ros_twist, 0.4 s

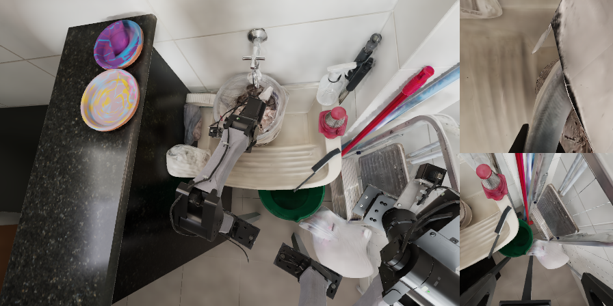R 269 -192 512, 47 -1 -88, 1 -100 2, 92. L 303 242 296, 5 33 -94, 95 29 15, 17. Camera 156 3 1080, 10 31 -95, 46 -86 -23

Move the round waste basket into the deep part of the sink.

right_twist: {linear: {x: 0.000, y: 0.000, z: 0.000}, angular: {x: 0.00, y: 0.00, z: 0.00}}
right_gripper: {position: 0.092}
left_twist: {linear: {x: 0.004, y: -0.010, z: -0.039}, angular: {x: 0.02, y: 0.00, z: 0.13}}
left_gripper: {position: 0.000}
